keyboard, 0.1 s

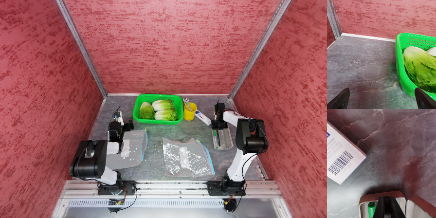R 403 849 506, 20 96 20, 98 -18 -10, 10. L -264 758 515, -2 30 95, 99 -12 6, 93. Camera 882, 0 78 63, 100 -1 0

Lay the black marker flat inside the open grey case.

R> s3 x10
